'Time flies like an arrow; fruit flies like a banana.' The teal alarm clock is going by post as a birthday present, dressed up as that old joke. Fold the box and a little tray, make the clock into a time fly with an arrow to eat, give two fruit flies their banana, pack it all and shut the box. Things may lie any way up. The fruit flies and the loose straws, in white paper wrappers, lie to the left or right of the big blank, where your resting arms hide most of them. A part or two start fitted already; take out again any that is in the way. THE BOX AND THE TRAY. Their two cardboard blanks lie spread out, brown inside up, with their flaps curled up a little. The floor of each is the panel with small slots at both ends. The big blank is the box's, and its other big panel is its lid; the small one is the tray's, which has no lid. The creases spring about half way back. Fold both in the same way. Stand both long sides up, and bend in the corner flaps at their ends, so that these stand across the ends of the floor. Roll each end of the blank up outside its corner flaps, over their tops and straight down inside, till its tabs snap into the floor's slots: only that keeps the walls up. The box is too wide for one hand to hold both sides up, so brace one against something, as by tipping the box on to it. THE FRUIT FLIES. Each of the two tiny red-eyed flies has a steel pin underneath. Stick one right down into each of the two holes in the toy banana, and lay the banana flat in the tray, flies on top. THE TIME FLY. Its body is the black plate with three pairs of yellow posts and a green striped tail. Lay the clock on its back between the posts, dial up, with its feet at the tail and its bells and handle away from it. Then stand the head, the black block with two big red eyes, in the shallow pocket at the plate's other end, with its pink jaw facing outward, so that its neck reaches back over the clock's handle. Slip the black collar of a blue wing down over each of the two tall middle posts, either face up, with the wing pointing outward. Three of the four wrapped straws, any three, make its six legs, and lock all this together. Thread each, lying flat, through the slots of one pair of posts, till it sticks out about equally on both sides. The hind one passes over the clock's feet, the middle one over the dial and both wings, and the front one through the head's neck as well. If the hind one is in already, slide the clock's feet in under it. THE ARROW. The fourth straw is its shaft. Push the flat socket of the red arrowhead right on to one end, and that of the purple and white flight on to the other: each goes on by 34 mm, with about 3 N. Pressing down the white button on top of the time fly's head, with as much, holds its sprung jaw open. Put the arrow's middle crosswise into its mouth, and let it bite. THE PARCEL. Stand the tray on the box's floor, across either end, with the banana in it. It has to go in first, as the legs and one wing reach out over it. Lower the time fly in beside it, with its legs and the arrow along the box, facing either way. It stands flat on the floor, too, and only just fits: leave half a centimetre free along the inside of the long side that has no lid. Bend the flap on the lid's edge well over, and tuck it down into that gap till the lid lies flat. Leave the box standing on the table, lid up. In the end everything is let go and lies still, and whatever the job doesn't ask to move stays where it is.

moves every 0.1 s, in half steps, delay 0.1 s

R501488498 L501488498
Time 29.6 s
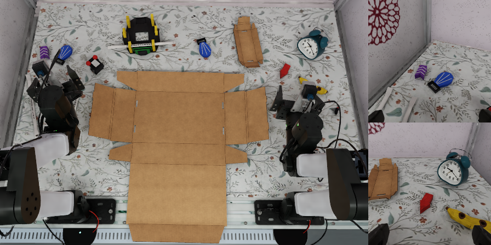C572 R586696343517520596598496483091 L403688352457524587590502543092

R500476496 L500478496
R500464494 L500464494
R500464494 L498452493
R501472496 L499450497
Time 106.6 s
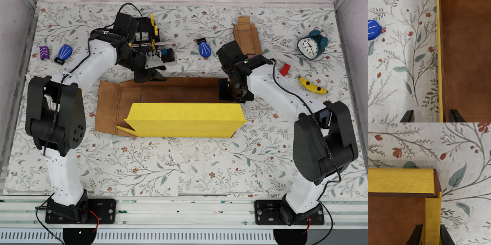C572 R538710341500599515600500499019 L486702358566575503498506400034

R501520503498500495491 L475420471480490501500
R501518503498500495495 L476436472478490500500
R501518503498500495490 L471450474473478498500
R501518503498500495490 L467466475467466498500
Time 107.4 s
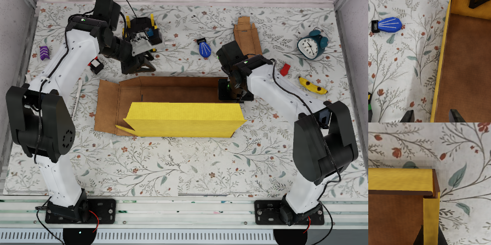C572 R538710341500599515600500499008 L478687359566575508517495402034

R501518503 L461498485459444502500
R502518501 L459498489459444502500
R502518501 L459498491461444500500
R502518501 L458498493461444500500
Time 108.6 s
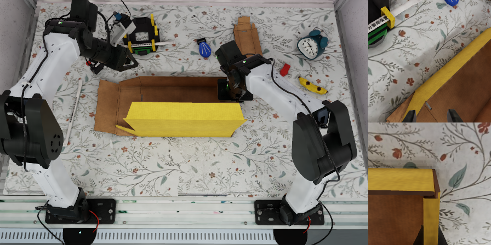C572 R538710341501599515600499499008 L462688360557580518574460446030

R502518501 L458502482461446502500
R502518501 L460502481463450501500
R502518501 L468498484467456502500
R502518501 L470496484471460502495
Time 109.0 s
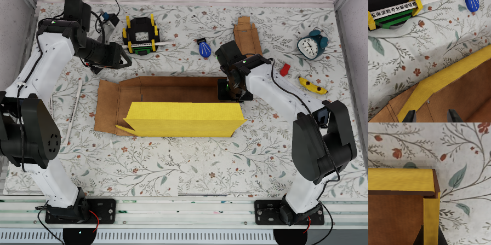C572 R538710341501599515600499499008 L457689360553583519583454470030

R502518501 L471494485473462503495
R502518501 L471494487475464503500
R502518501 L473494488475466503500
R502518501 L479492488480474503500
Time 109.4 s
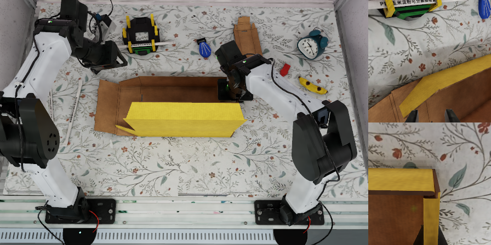C572 R538710341501599515600499499008 L454689360550584519586452486026

R502518501 L485494488484482503500
R502518501 L489498485487486501500
R502518501 L489502485489488502500
R502518501 L490502486489490502500
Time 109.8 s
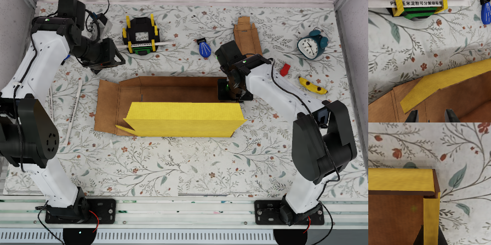C572 R538710341501599515600499499009 L453688360549585519587451492026

R502518501 L490502486489490502500
R502518501 L490502486489490502500
R502518501 L490502486489490502500
R502518501 L490502486489490502500
R502518501 L490502486489490502500
R502518501 L492500486490492503500
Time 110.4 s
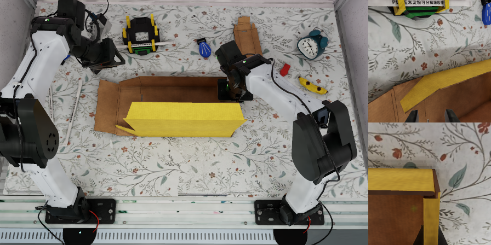C572 R538710341501599515600499499009 L453689360549585519587451493026

R502518501 L492500486492494503500
R502518501 L493500489492494503500
R502518501 L493500489493494502500
R502518501 L493500489493494502500
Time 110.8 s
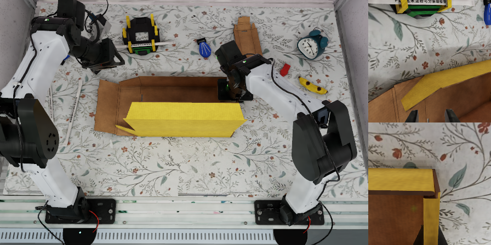C572 R538710341501599515600499499009 L452689360548585519587452495026

R502518501 L495500490493496502500
R502518501 L495500490493496502500
R502518501 L495498490493496502500
R502518501 L495498490493494502500
R502518501 L495498490493494502500
R502518501 L495498490493494502500
R502518501 L495498490495496502500
R502518501 L495498492495496502500
R502518501 L495498492495496502500
R502518501 L494528493495494502475
R502518501 L493558495495494502475
R502518501 L493572497493494502491
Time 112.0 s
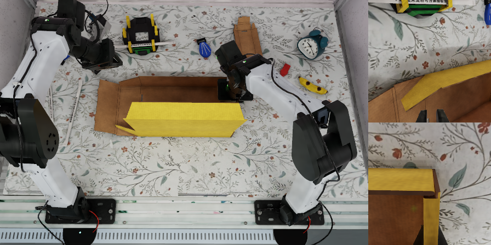C572 R538710341501599515600499499009 L452690360548586519587452495005

R502518501 L494578498495496502500
R502518501 L494582504497496503500
R502518501 L501582487495496502500
R502518501 L507576471493496502500
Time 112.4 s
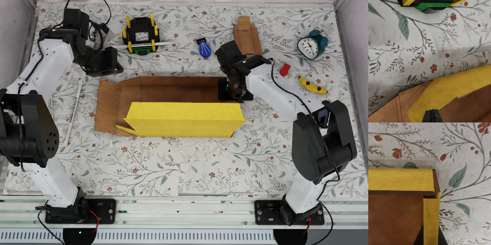C572 R538710341501599515600499499009 L452699359548586519588452495000

R502518501 L513552454495496502500
R502518501 L518526447
R502518501 L531500447
R502518501 L544486452
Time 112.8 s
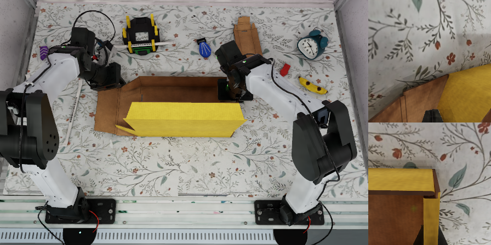C572 R538710341501599515600499499009 L453709351547587515588452498000

R502518501 L536486456
R502518501 L523494455
R502518501 L480496456496494500500
R502518501 L448494457496494500500
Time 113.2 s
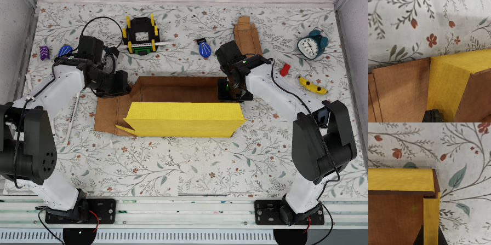C572 R538710341501599515600499499009 L458707346548586518588452495000

R502518501 L435492458
R502518501 L437496435
R502518501 L453498414
R502518501 L466502397494506500500
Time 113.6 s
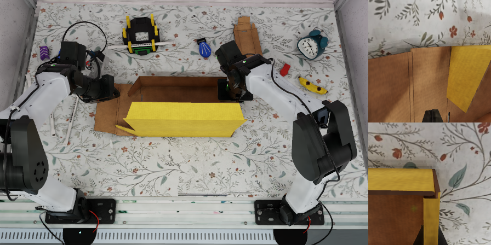C572 R538710341501599515600499499009 L448706340546586521588453499000

R502518501 L480500422494506498500
R502518501 L486502424494504498500
R502518501 L490506415494504498500
R502518501 L486508396493502497500
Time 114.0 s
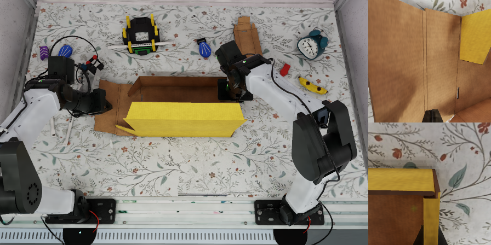C572 R538710341501599515600499499009 L443705329546587520589454497000

R502518501 L491504422493502497500
R502518501 L506508423493502497500
R502518501 L521516416491504496500
R502518501 L522518420491502496500
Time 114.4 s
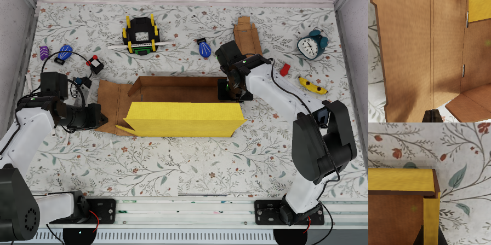C572 R538710341501599515600499499009 L441705320545587521589454497000

R502518501 L538510444493502495500
R502518501 L554508465493500497500
R502518501 L557510490491498496500
R502518501 L547508518493494497500
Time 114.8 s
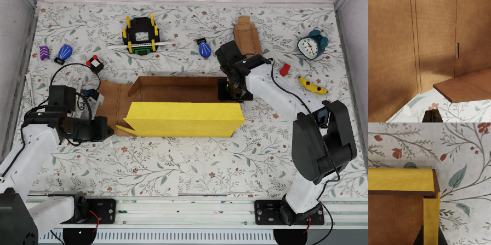C572 R538710341501599515600499499009 L448706311547586518588453493000

R502518501 L533508542494490500500
R502518501 L531504559496490500500
R502518501 L539498560499492502500
R502518501 L546498554500492500500
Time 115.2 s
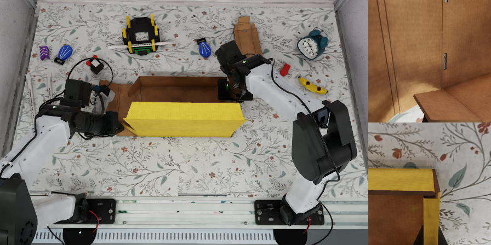C572 R538710341501599515600499499009 L454708316548586516588452495000

R502518501 L518486548500492500500
R502518501 L489474545500492500500
R502518501 L453464540500492496500
R502518501 L432466526497494492500
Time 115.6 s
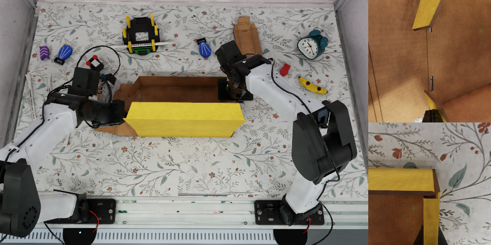C572 R538710341501599515600499499009 L458706323548586518588452495000

R502518501 L429476507493500491500
R502518501 L432484498491504477500
R502518501 L437486497494506466500
R502518501 L455490494494508466500
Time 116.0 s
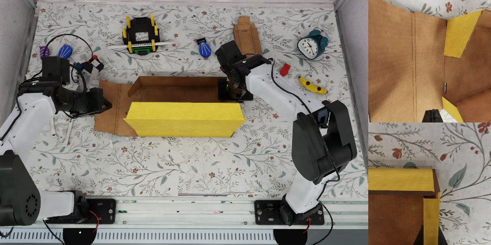C572 R538710341501599515600499499009 L445700330550583524586449499000

R502518501 L466488494497510463500
R502518501 L474482495500510460500
R502518501 L475482497500508460500
R502518501 L485486494499506468500
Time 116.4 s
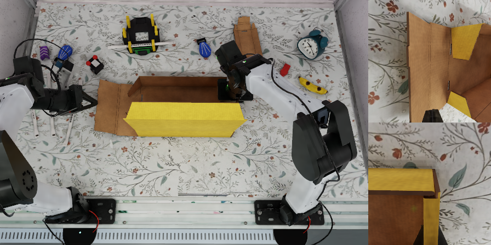C572 R538710341501599515600499499009 L433699332563573525576435500000

R502518501 L497484492498506471500
R502518501 L497484490498506471500
R502518501 L494484493497504473500
R502518501 L491488495495502474500
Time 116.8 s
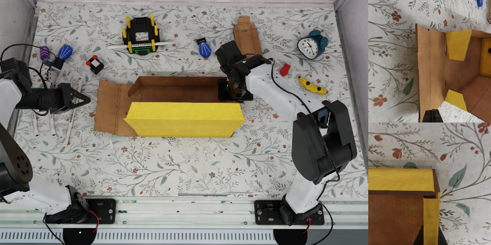C572 R538710341501599515600499499009 L428697334571566526569428497000

R502518501 L497488492494502476500
R502518501 L501488492494502476500
R502518501 L499490491493500478500
R502518501 L499490491493500478500
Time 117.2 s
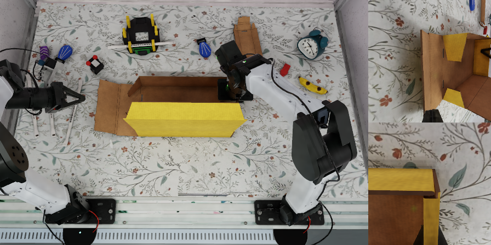C572 R538710341501599515600499499009 L426697335574561527565424496000

R502518501 L501490492494500481500
R502518501 L507490492494500483500
R502518501 L512492490493500485500
R502518501 L512492490492500486500
